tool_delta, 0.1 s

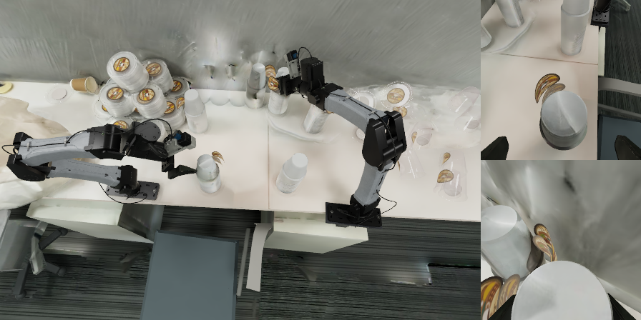R 189 782 723, -41 51 76, 88 1 47, 67. L -137 740 349, 81 58 9, 11 0 -99, 91. Camera 984, 2 91 42, 100 -2 0

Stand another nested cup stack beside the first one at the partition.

R518505493499505500473 L496499501501499499501
